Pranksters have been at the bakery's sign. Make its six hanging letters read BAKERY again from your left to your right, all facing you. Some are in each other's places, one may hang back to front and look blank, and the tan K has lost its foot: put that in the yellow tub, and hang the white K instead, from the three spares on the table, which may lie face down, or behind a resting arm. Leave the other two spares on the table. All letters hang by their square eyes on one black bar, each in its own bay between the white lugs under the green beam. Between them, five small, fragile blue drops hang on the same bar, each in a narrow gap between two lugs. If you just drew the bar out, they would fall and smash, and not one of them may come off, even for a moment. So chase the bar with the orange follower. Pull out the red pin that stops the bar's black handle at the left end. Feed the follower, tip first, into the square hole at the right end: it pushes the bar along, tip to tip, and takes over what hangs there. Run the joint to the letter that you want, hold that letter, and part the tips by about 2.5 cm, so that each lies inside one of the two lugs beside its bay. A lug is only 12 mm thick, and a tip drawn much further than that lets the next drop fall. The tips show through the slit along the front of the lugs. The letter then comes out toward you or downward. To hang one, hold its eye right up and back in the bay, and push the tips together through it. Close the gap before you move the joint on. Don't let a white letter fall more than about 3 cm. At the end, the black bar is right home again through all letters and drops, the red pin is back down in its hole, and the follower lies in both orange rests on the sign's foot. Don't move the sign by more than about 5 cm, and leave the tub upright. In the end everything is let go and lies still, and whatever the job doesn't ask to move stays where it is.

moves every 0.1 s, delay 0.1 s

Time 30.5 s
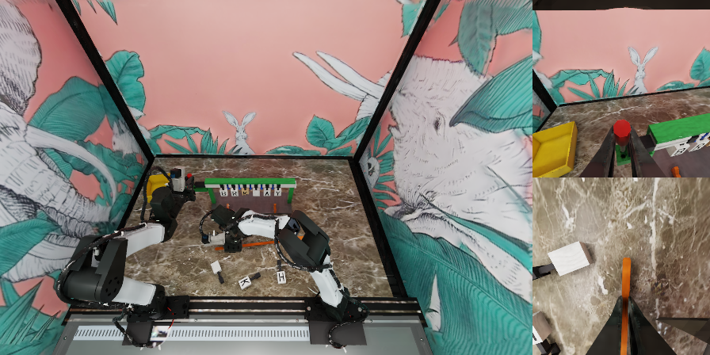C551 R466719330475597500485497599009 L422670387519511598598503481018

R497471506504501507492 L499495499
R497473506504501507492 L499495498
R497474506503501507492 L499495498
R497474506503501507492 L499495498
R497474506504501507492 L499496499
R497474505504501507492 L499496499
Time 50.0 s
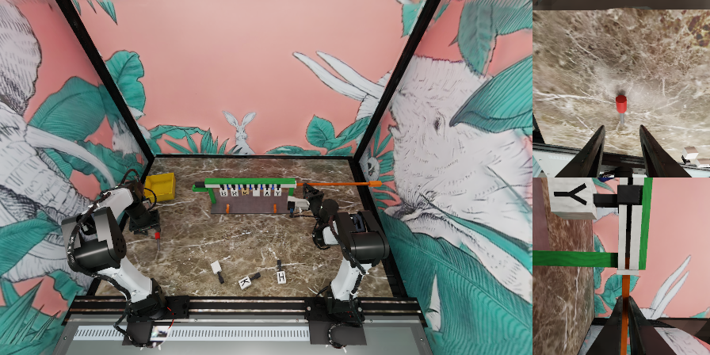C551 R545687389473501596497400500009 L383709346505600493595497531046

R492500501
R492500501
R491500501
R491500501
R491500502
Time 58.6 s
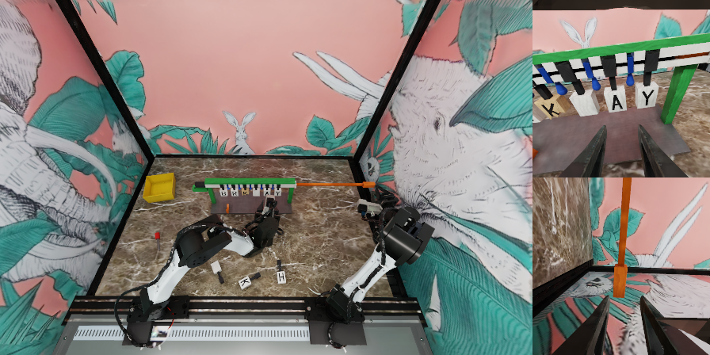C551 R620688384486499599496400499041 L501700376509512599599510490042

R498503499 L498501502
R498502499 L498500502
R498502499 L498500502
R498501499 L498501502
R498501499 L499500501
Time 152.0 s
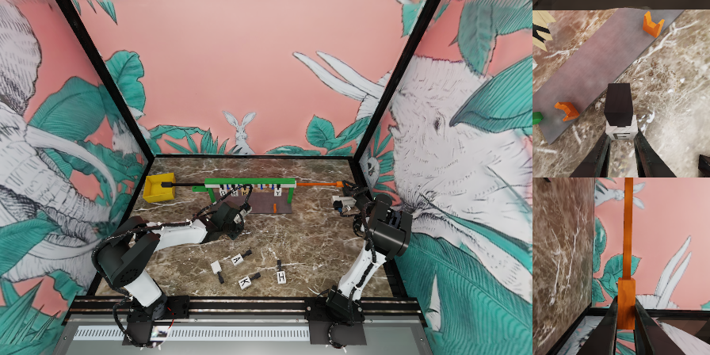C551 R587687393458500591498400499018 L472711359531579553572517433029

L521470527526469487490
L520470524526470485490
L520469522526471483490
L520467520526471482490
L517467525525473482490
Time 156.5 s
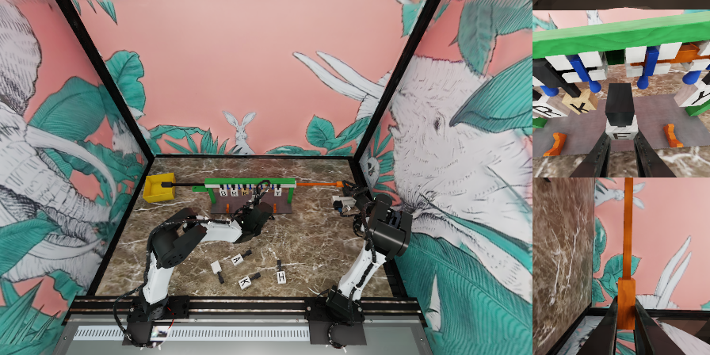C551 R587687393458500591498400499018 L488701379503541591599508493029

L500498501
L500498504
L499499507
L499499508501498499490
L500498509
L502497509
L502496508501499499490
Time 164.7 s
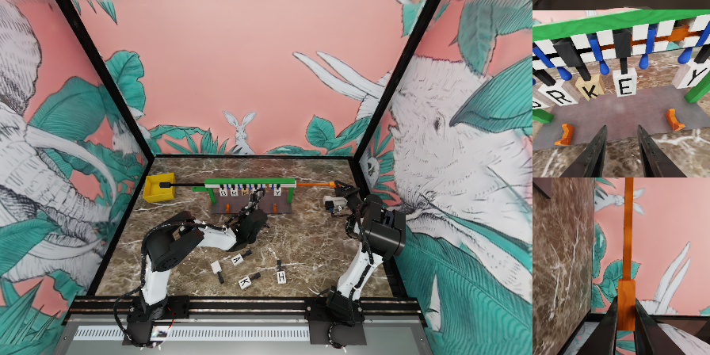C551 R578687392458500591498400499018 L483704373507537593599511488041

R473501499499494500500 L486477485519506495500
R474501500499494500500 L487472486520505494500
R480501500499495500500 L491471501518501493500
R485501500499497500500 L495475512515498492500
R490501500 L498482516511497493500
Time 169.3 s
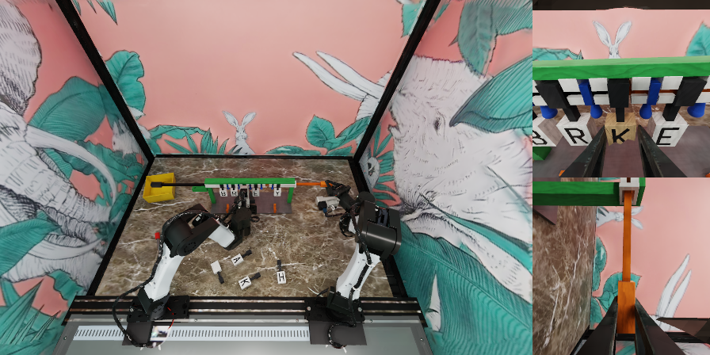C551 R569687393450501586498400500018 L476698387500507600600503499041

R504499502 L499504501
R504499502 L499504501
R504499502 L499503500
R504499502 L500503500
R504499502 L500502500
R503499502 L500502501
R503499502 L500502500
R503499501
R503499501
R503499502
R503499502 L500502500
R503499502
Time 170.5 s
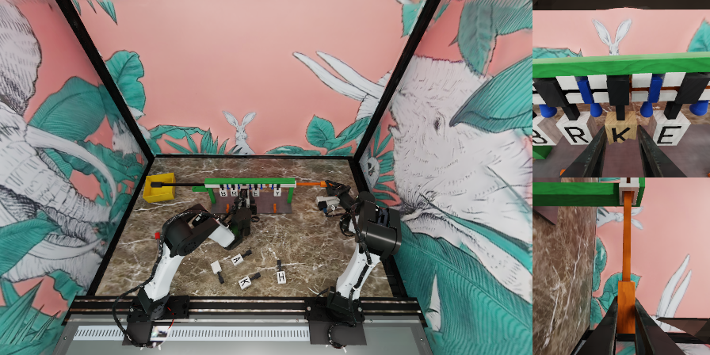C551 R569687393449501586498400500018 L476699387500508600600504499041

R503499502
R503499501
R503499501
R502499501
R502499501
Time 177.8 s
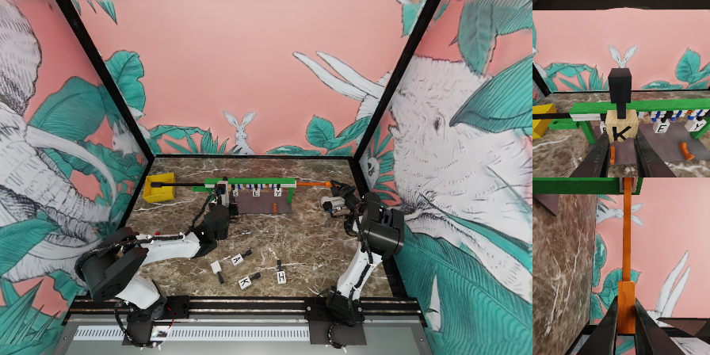C551 R574687393450500587498400499018 L460671371505512599600501495029

L468499501488497505500
L477499500491499503500
L479498505490498502500
L478499510489498502500
L471494514488496501500
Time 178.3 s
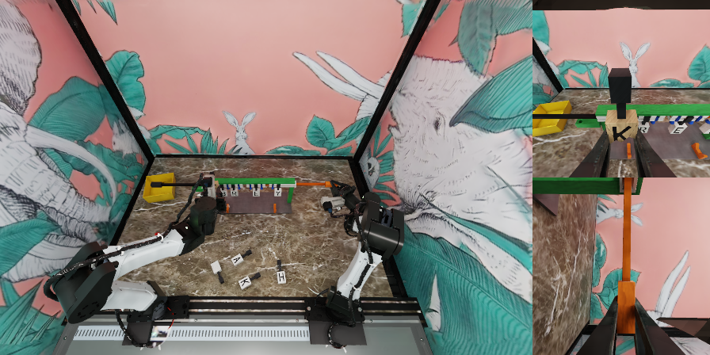C551 R574687393450500587498400499018 L447666372499522598600502501029

L477495510491497500500
L478497511490498499500
L477501515488497499500
L470499520488495498500
L479499516490497498500
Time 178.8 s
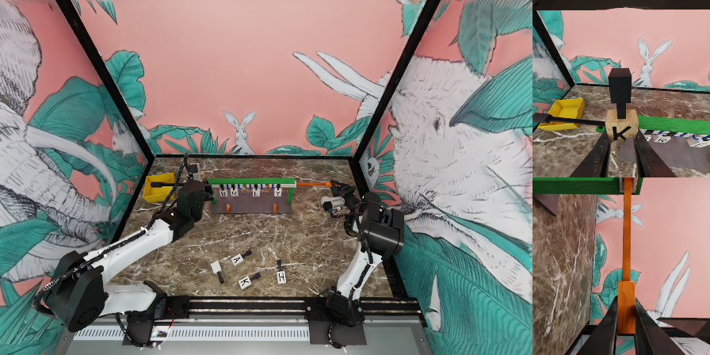C551 R574687393450500587498400499018 L433659378490530595599499511029

L481507517489498498500
L479512520487498498500
L472511525487496497500
L480509520489498497500
L481511520489498496500
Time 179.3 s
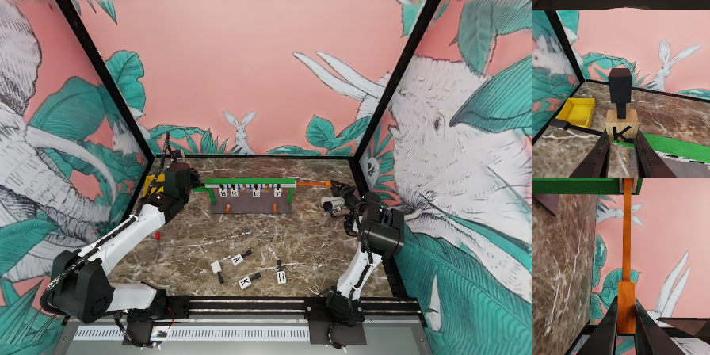C551 R574687393450500587498400499018 L421655386484539591598496520029

L479514521488498495500
L471514526488496494500
L479514520490497495500
L480516519490498494500
L478517519489498493500
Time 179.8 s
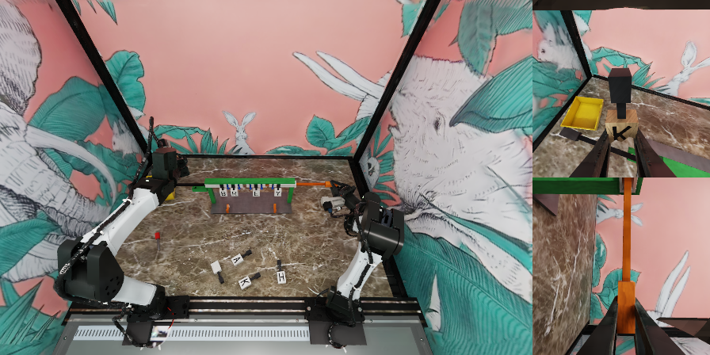C551 R574687393450500587498400499018 L410656393480547586596492527029

L471518524489497492500
L476517519491497494500
L478521517490498493500
L477523517489498492500
L471523521489496491500
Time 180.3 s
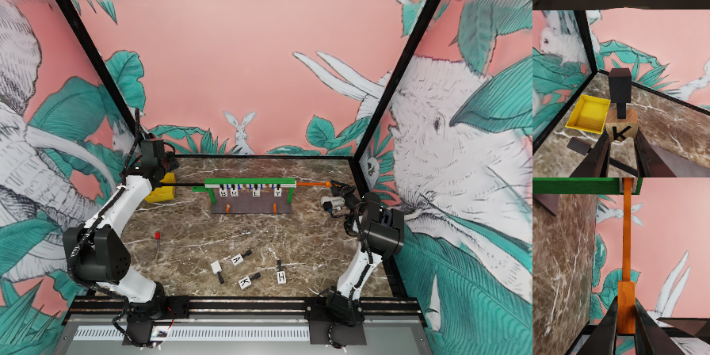C551 R574687393450500587498400499018 L398658400478556580593487534029

L475523515490496493500
L477527512490497492500
L477530511489497491500
L471531515488496490500
L475529512490496491500
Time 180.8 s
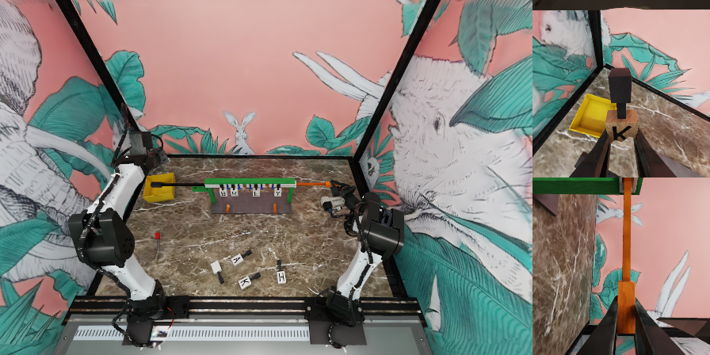C551 R574687393450500587498400499018 L385662406478564573589482543029

L477534508489496491500
L479537505487497489500
L474540507487496488500
L478536505488496490500
L481542500486496490500
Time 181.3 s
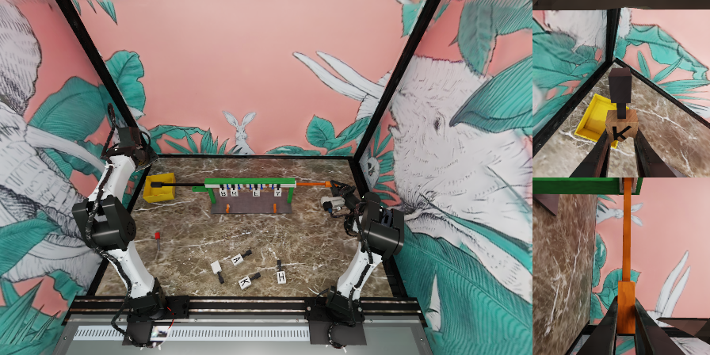C551 R574687393450500587498400499018 L372670409479573565582478552029

L484545499485497489500
L486541499486497489500
L487548494484497489500
L489550490483497489500
L496543492485499490500
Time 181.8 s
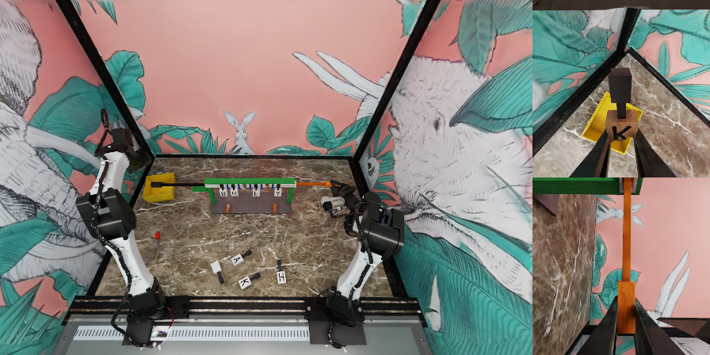C551 R574687393450500587498400499018 L362681409483584552576477561029

L500543491485500491500
L503540490485501491500
L504539490486502492500
L503536490487502493500
L504535489488502494500
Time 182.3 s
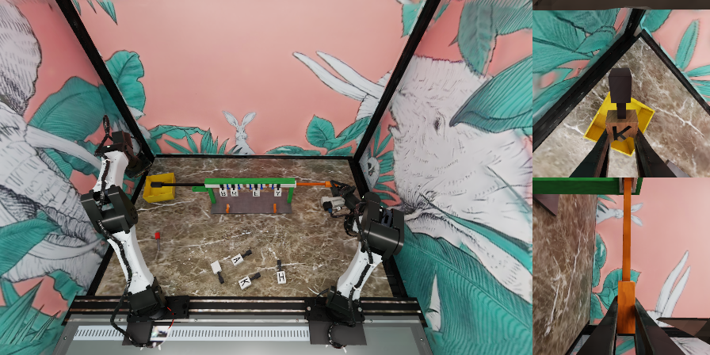C551 R574687393450500587498400499018 L361690408489590542573479565029

L505531491489502495500
L506529492490503495500
L505528493490503495500
L505528492490503495500
L505528492490503496500
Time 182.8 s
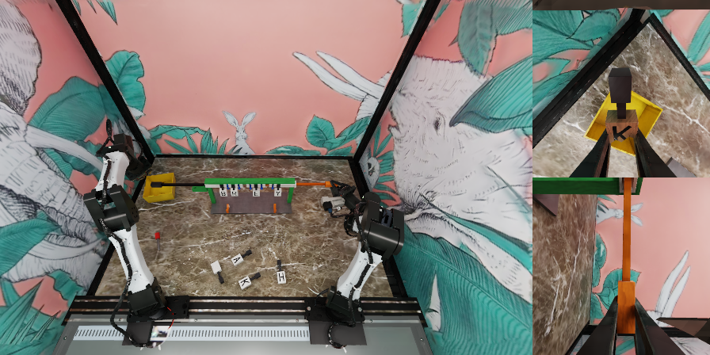C551 R574687393450500587498400499018 L361694407492593537573480565029

L505529491490503496500
L505526492491503496500
L505523493493503497500
L504520493494503497500
L504520494494503497500
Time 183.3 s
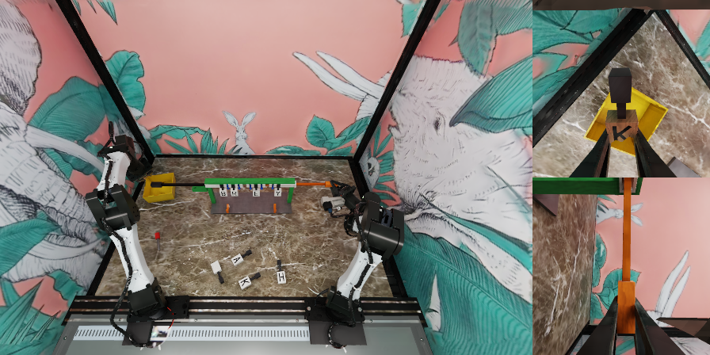C551 R574687393450500587498400499018 L361696406493594534574482565029

L504520494494502497500
L504520494494502497500
L504520494494502497500
L504520494494502497500
L504520494494502497500
L504520494494502497500
L504518494494502497500
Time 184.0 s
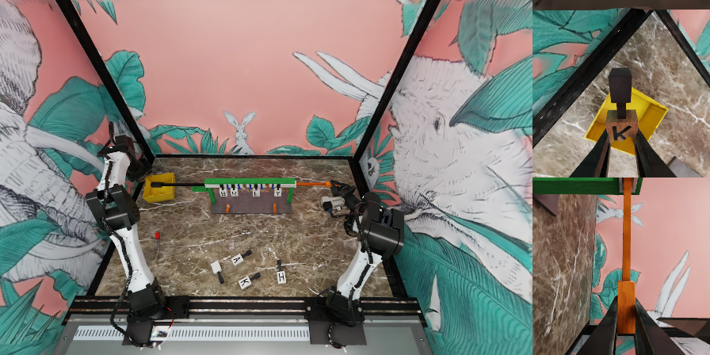C551 R574687393450500587498400499018 L361697406494594533574482565029

L503514495495501498500
L502506497
hold
L500498500
L500498500
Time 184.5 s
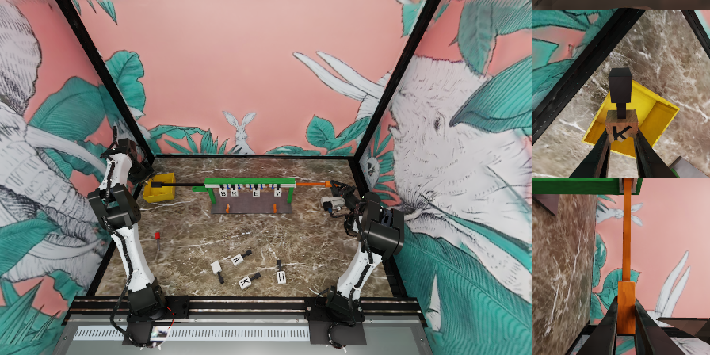C551 R574687393450500587498400499018 L362701405496596528574484565029

L500498500
L500498500
L500498500
L500498500
L500498500
L500498500
L500498500
L500498500
L500498500
L503503499499502499500
L506509497497504499500
L509516495495506498500
L512522493493508497500
L514527493492509497500
L514528492491509497500
L513526493492509497500
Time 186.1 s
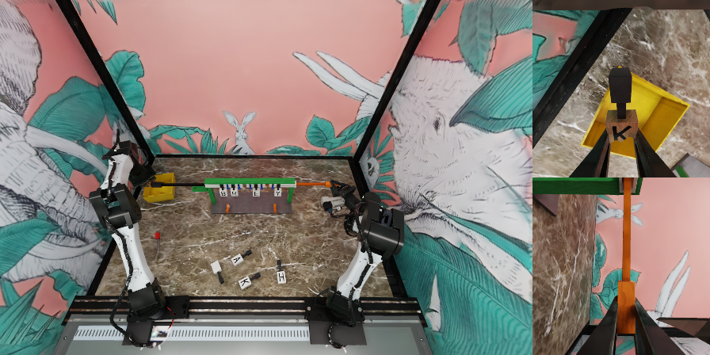C551 R574687393450500587498400499018 L363706403500597523579486560029

L514523494493509497500
L514520497495510497500
L514516498496509497500
L512513499497508498500
L511512499497507498500
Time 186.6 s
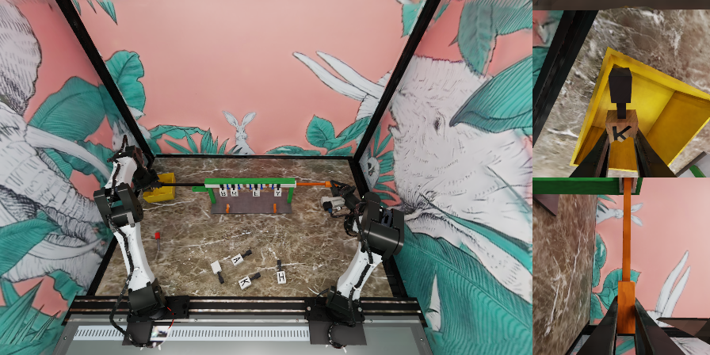C551 R574687393450500587498400499018 L365713402504598517583487554029

L510512499497506498500
L510512499497506498500
L510511499497505498500
L510510499498505498500
L510509499498505498500
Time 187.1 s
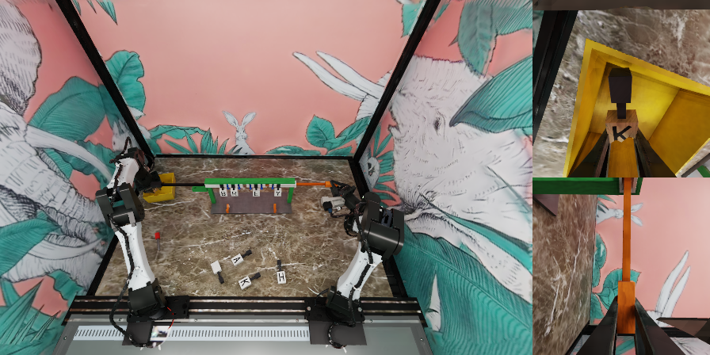C551 R574687393450500587498400499018 L366715402506599516586487549029

L509508499498504498500
L509508498498503498500
L508508498498502499500
L508506499
L508506498498501499500
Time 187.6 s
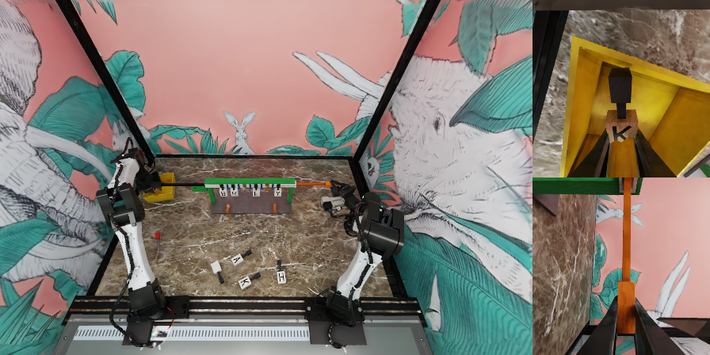C551 R574687393450500587498400499018 L367716402507599515587487547029

L508507497497501499500
L507507497497501499500
L507506497498501499500
L507506498
L507506498
L507506497497501499500
L507506497497501499500
L506506497
L505506498
L504505498
L504504499
L503503499
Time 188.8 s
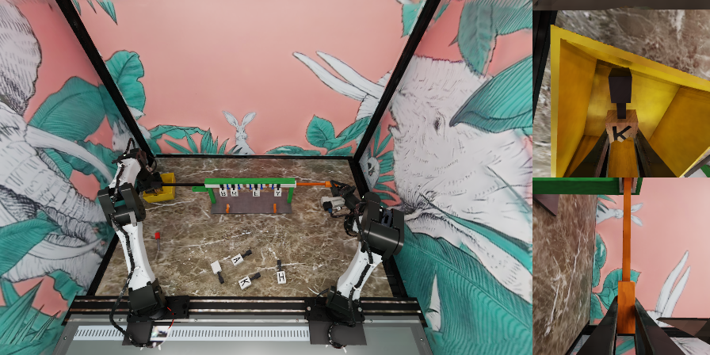C551 R574687393450500587498400499018 L368717402507599514588487546029

L503502499
L502502499
L502502499
L502502499
L502502499
L502502499
L502502500
L502502500
L502501500
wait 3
L501499500501500500515
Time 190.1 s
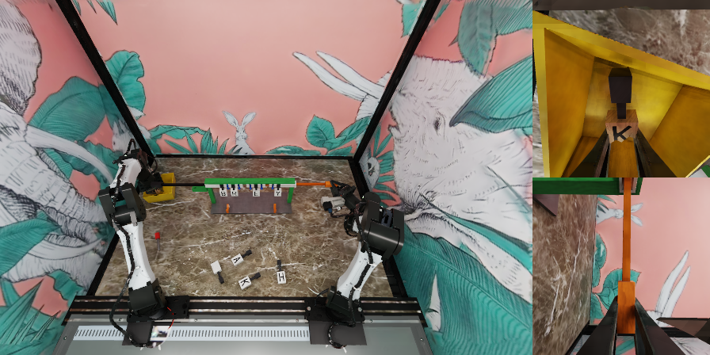C551 R574687393450500587498400499018 L368718402508599513588487546029

L501499500501500500515
L501499500500500500510
hold
hold
L500498501
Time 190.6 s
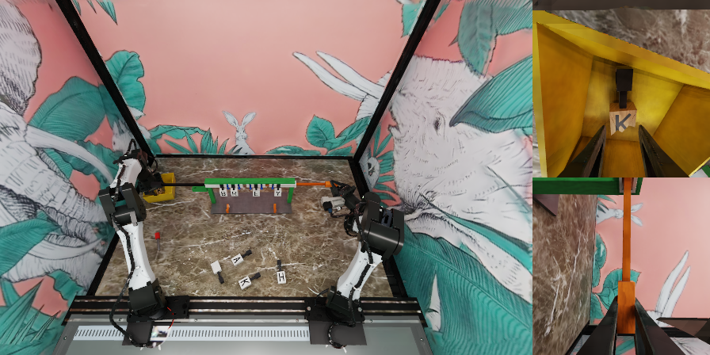C551 R574687393450500587498400499018 L369718402508599513588487546043

L500498501
hold
L498493502502497500500
L496487503503494501500
L493477506506489502500
L489466509509484503500
L487453512513483503500
L484441515517482504500
L487435517521486505500
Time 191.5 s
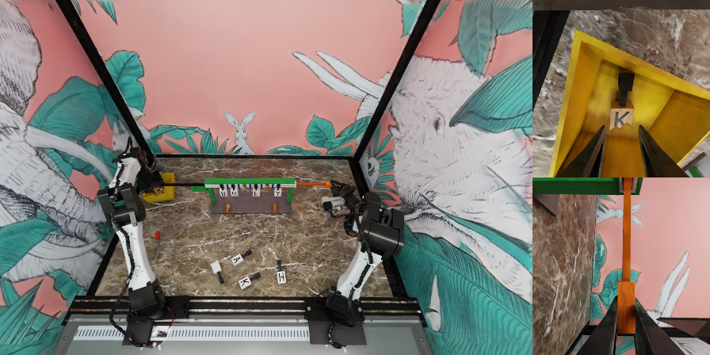C551 R574687393450500587498400499018 L368712404506598520581484556043

L490435517523490505500
L496438515523495505500
L501438516524500505500
L511439513523505506500
L519439511523510506500
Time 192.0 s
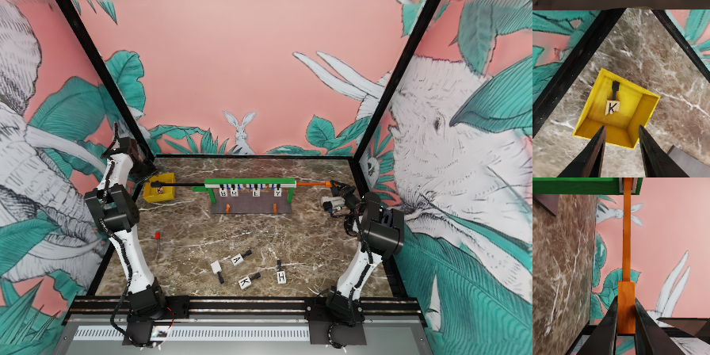C551 R574687393450500587498400499018 L368695406500592538579477557043

L534439506521515508500
L545439503521520509500
L546447499518520508500
L542454496516519507500
L537461495513516507500
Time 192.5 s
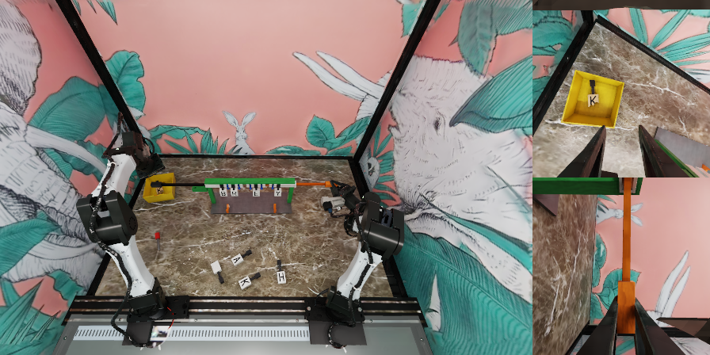C551 R574687393450500587498400499018 L383679405503585553590474536043

L524471496511511505500
L526474494510511505500
L529474490509512505500
L535473487509514505500
L528473491509511504500
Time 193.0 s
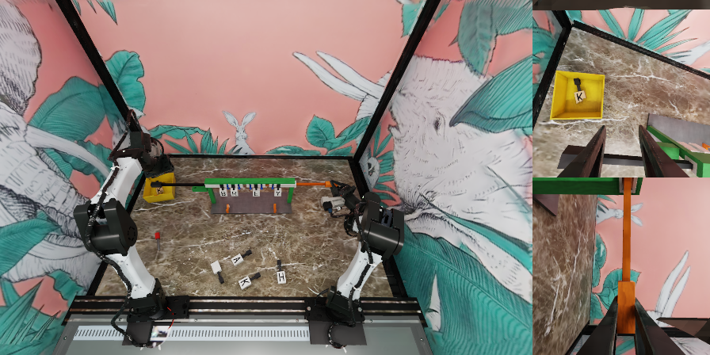C551 R574687393450500586498400499018 L397674400509583556596478517043

L527476488509511504500
L528480485507511504500
L534482481506513504500
L527481487507511504500
L526483483506511504500
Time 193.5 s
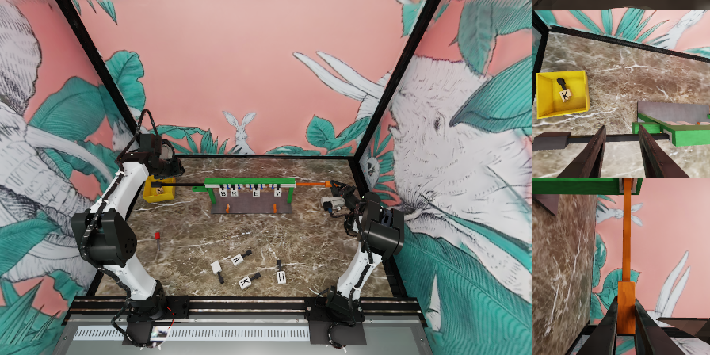C551 R574687393450500586498400499018 L409670395515582556598480503043

L526486479505510504500
L530488475504512504500
L524488481504509503500
L522489480504509503500
L522493477503510504500
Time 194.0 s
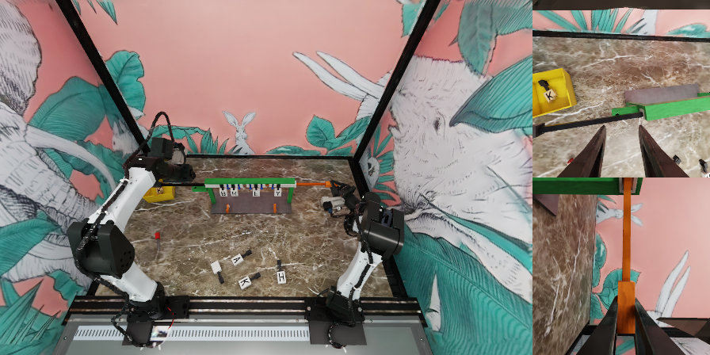C551 R574687393450500586498400499018 L423668387521582553598483486043

L527495471502511504500
L522492478503509503500
L520493478503509503500
L519496476503509504500
L523500470502511504500
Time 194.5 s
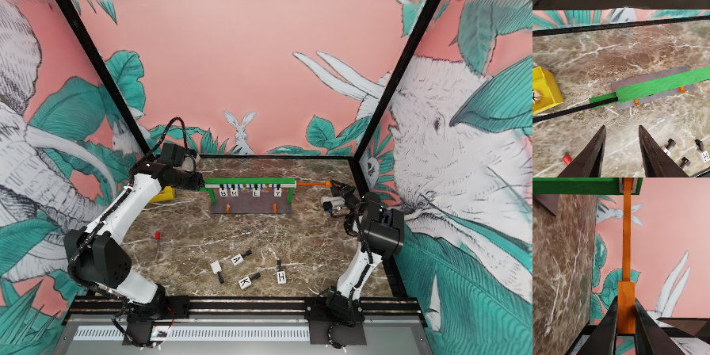C551 R574687393450500586498400499018 L433669377526584548595486473043

L519497477502509503500
L517497477502508503500
L518499475502509503500
L521502468501510504500
L517500475502509503500
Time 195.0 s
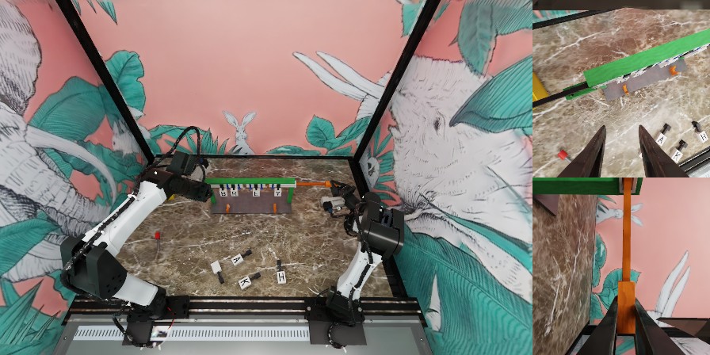C551 R574687393450500586498400499018 L443671368529586541591488461043

L514501476502508503500
L514504474501508503500
L518507467500510503500
L515503474501508502500
L512504475501508502500
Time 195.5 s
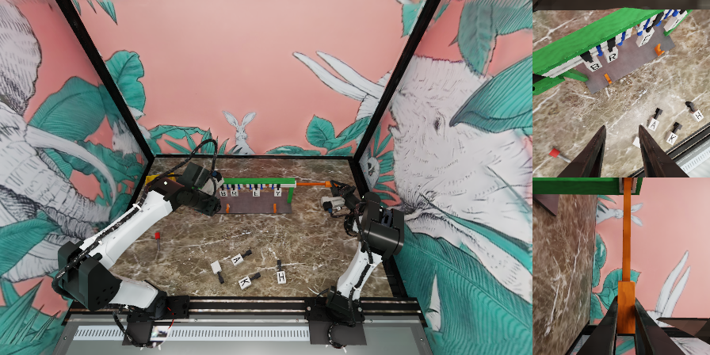C551 R574687393450500586498400499018 L453674354531589532584490446043

L512505474500508503500
L515509467499510503500
L512506474500508502500
L510508474500507502500
L511509473500507502500
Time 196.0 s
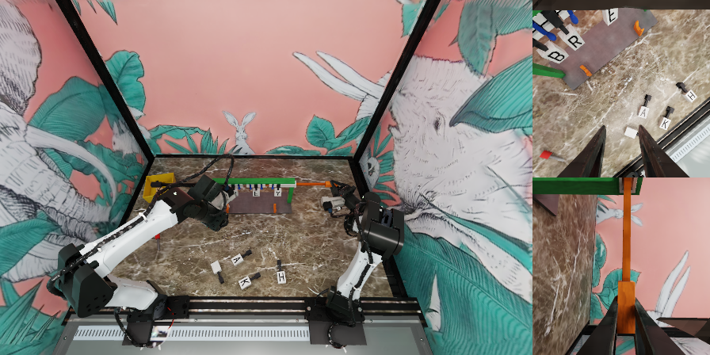C551 R574687393450500586498400499018 L460678344532592525576491436043

L514512467499508503500
L511508475500506502500
L509510477500504502513
L509513475500504502513
L511518470499505503507
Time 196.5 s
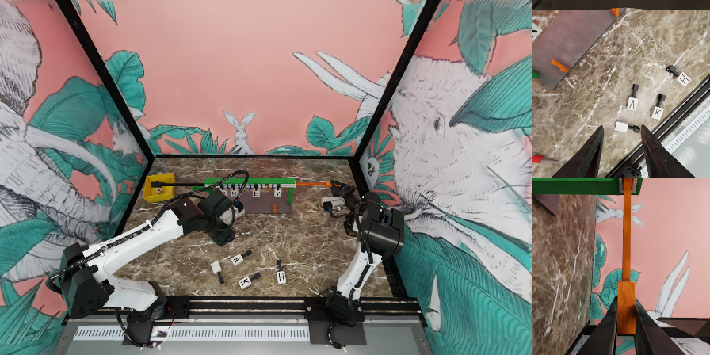C551 R574687393450500586498400499018 L466683332529594517567493426055

L510512478500504501500
L510513481500502500500
L512517480499502500500
L513524474498503502500
L511519480
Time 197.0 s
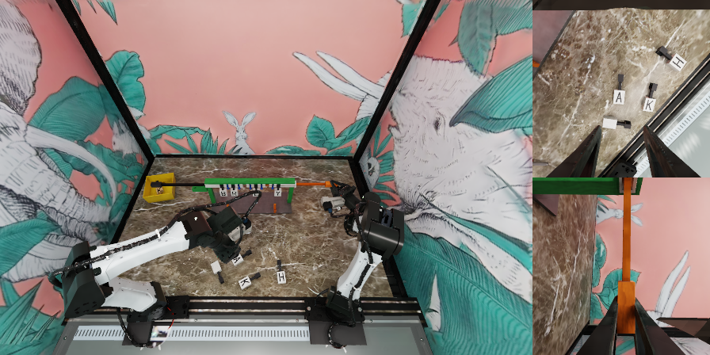C551 R574687393450500586498400499018 L471689321526596510560492420055

L511521481499501502500
L511522479499501502500
L512526474498502503500
L508520481
L506519487499499502500
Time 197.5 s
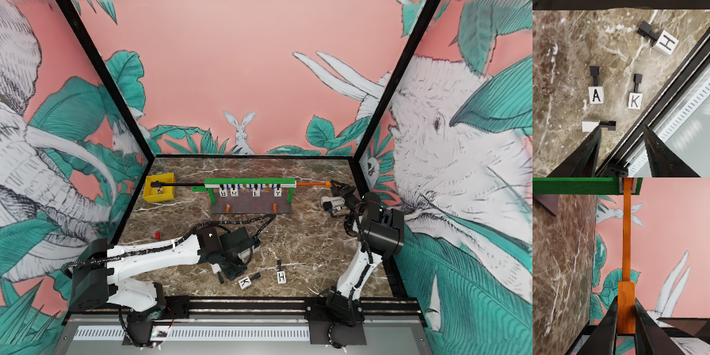C551 R574687393450500586498400499018 L476699308521598503552491415055

L505518490500499502500
L505520489499500503500
L503520488499500504500
L502517494500499504500
L500516498500498504500
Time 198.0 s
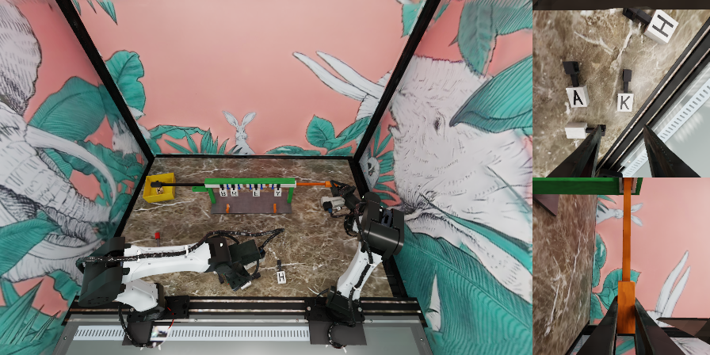C551 R574687393450500586498400499018 L478704304517599500551492414055

L499514500500497503500
L499512501500498503500
L499511501500498503500
L499509501
L499508501
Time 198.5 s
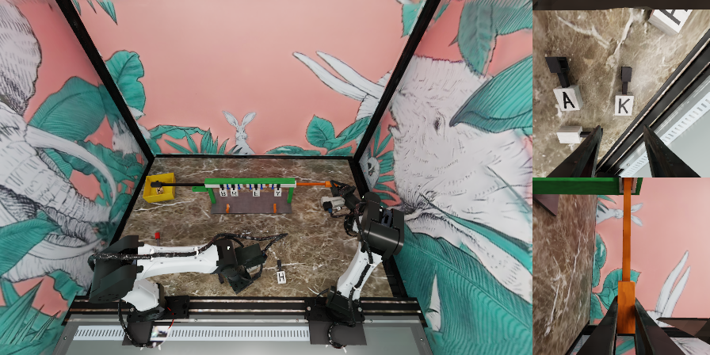C551 R574687393450500586498400499018 L478709303512599498551493414055

L500506502501498501500
L500506502
L499505502
L499503502
L500501502
